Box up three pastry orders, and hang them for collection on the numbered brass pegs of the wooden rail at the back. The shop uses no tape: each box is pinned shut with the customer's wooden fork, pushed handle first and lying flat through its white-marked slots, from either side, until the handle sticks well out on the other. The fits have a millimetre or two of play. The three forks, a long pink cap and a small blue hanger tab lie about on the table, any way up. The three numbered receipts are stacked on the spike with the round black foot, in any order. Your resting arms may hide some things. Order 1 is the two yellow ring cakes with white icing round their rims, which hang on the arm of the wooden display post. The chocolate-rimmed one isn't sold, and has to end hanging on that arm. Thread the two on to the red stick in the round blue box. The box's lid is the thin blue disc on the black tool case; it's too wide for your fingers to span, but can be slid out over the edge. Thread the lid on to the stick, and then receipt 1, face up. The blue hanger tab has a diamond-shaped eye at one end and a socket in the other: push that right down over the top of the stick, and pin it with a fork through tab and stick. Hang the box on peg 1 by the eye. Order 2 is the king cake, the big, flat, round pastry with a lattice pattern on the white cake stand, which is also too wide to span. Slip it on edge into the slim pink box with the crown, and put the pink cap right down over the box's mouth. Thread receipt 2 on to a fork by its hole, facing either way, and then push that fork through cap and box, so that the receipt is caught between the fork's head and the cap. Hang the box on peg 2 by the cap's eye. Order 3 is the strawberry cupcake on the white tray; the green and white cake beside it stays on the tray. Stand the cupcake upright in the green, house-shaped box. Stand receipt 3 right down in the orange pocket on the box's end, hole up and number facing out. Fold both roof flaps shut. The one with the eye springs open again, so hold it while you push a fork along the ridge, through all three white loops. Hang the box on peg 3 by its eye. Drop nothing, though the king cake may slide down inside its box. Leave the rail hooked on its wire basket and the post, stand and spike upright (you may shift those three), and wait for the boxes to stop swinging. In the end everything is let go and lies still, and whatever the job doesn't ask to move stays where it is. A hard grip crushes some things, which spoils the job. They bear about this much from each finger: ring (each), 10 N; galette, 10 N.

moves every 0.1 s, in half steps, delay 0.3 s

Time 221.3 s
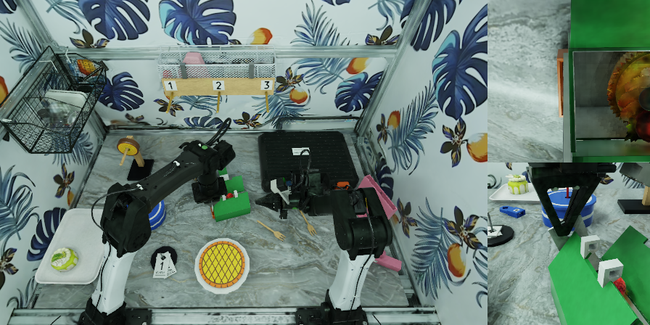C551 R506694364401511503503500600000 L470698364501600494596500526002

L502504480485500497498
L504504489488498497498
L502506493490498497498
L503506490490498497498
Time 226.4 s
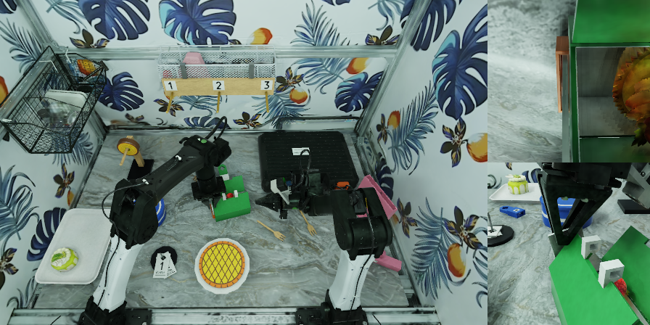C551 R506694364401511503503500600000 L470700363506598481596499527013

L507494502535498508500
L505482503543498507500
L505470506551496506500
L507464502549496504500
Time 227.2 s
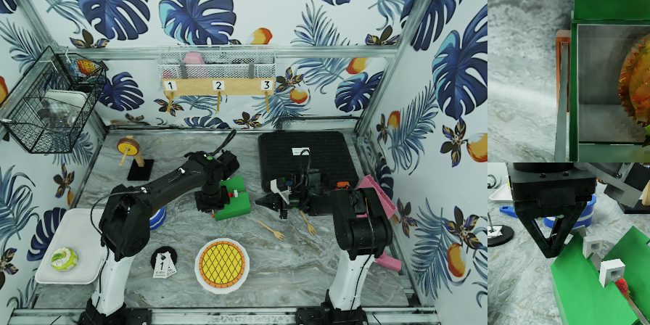C551 R506694364401511503503500600000 L472703359497600503596502527013

L495476494522498503500
L497472492520500499500
L499470493516502498500
L495472491512502499500
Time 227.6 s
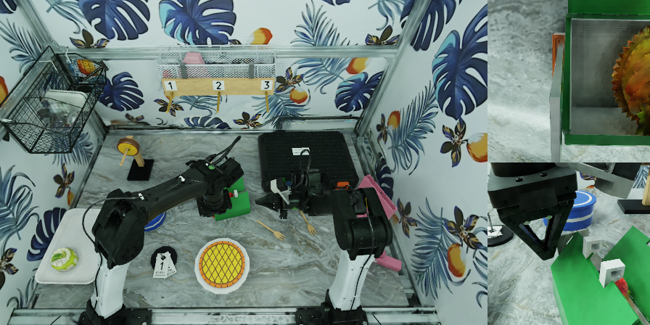C551 R506694364401511503503500600000 L472704358494599512596502528013

L493474488509502498500
L494474489509502498500
L494474492509502498500
L496472498509500498500
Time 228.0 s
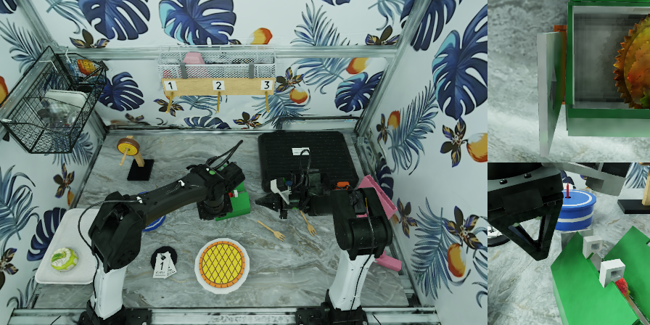C551 R506694364401511503503500600000 L472704356494599515596502527013

L496472498509500498500
L496474498509500498500
L496472498509500498500
L496476498508500497500
L497484500
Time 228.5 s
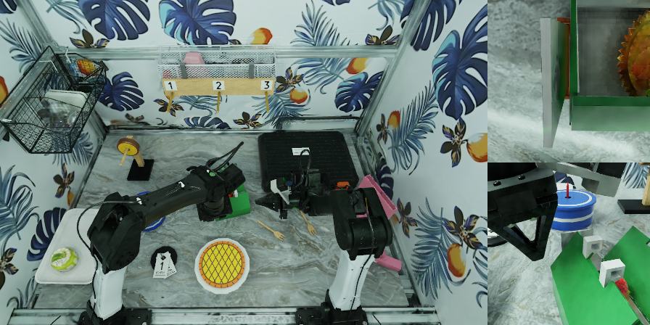C551 R506694364401511503503500600000 L472703355494599515596502526013

hold
L500506500
L499506498
L500506500
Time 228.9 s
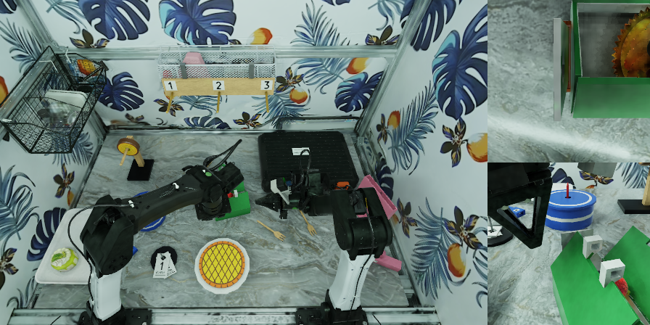C551 R506694364401511503503500600000 L472700355495598519596500526013

L500504500
L500504500
L500504500
L500504500
hold
L500504500
R513512487494510489540 L493492495501500504500
R526524475490520477540 L490482490503500508500
R545528460485530468526 L490466487505502506500
R556530455483536462500 L493450485508502504500
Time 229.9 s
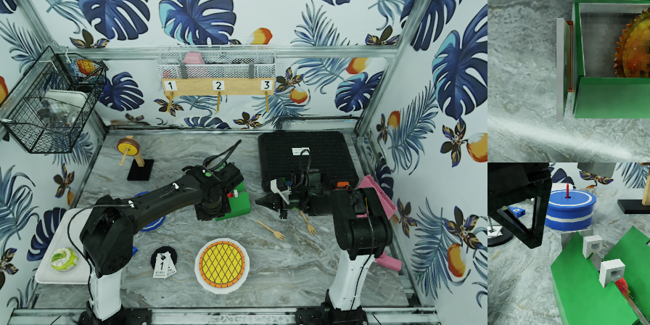C551 R506695364401512504504501600014 L471700355495598519596500527013

R564534452482538461500 L496442485511502501500
R566542448478538459500 L497436490513502497500
R566546445475540459500 L501446494510500497500
R566546445474540457500 L502458499508500497500
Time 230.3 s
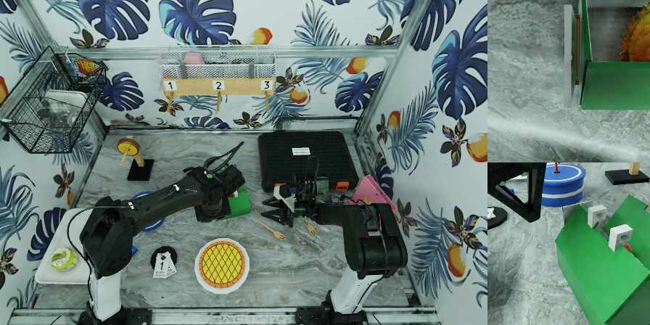C551 R514696357406527519520504598040 L471698353492598520597503525013

R568542444475540459500 L501470502506500498500
R570540447473540460500 L501474502
R550536460476528470500 L502474503505500496500
R547536463476528473500 L502474503
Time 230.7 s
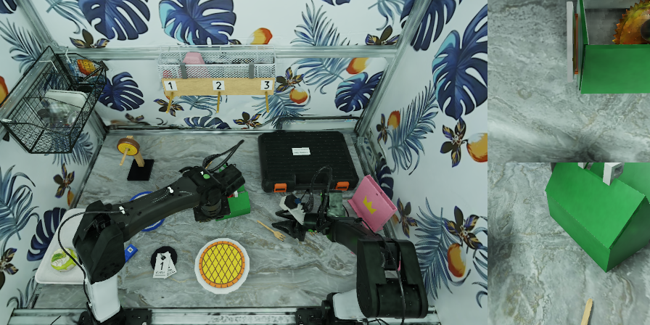C551 R523699348418547534540504592040 L471694352493597523597502524013

R544534462477526475500 L502474503
R543530464483526478500 L502476503
R530520484494522482500 L501482502
R520518502502520486500 L500490500
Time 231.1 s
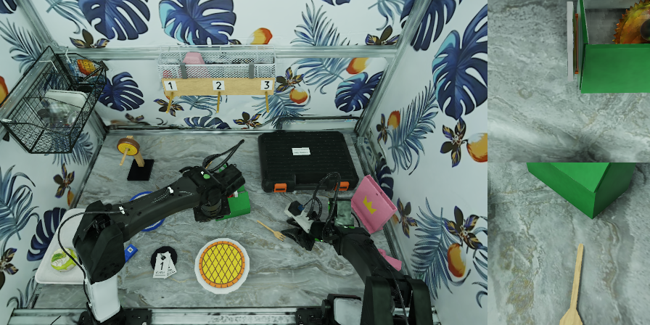C551 R531701343432560541553503585040 L471693352493597524597501524013

R508522507501514492500
R500520510502508496500
R493518511
R491516512
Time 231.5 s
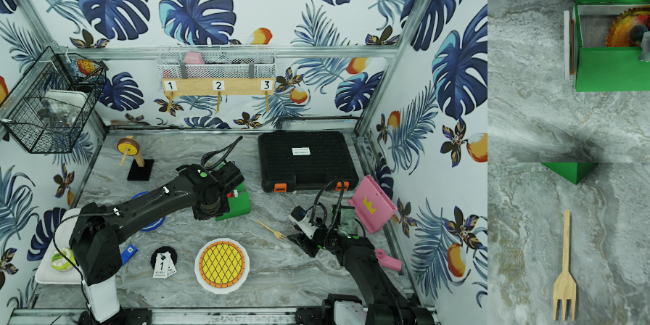C551 R535703341441565547562499579040 L471690352494597525597499524013

R491518505499500498500
R491518502497498500500
R493514501
R494512499
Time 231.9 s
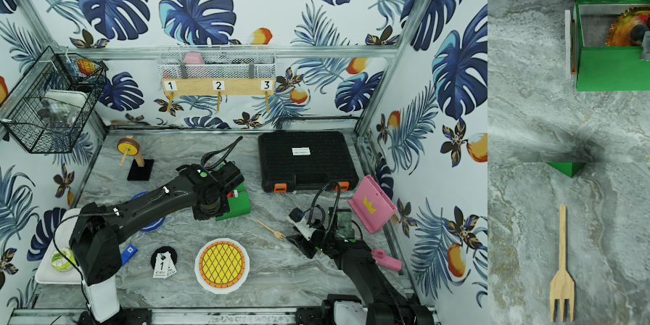C551 R534706341442566548562499578040 L471690352494597525597499524013

R496508501
R496506501
R496504501
R496506501
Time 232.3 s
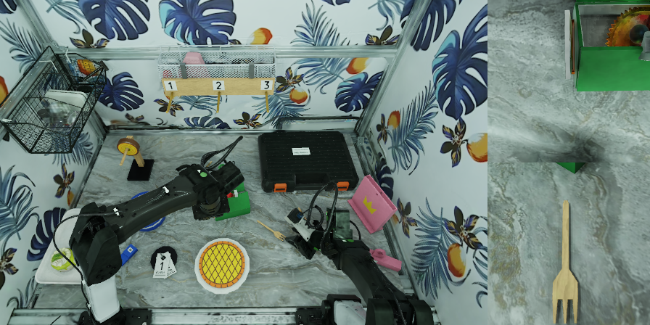C551 R533707341441566547562499578040 L471690352494597525597499524013

R498506501
R500504500
hold
hold
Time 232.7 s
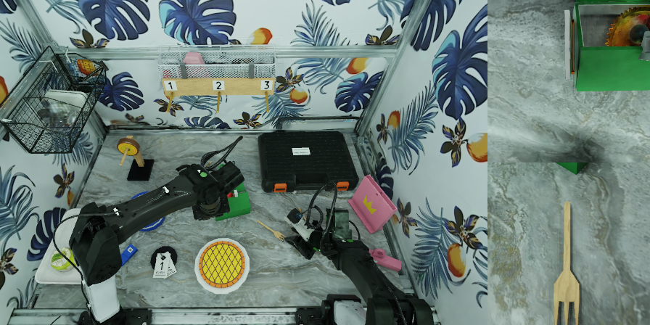C551 R533707341441566547562500579040 L471690352494597525597499524013

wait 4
R496500518504502499500
R493500536512506499500
R485516542513506500500
R481528540510504500500
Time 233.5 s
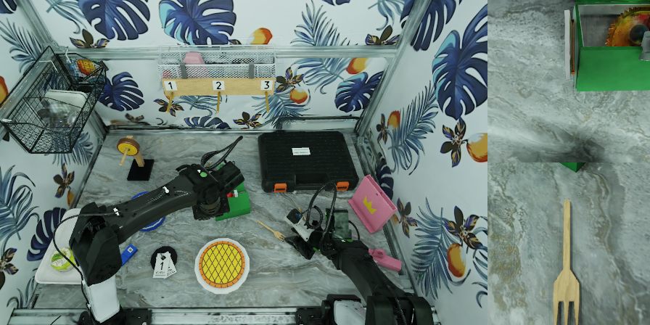C551 R533707341441566547562499579040 L471690352494597525597499524013

R486520531508504501500
R488514527507504502500
R487512523506502501500
R487518516
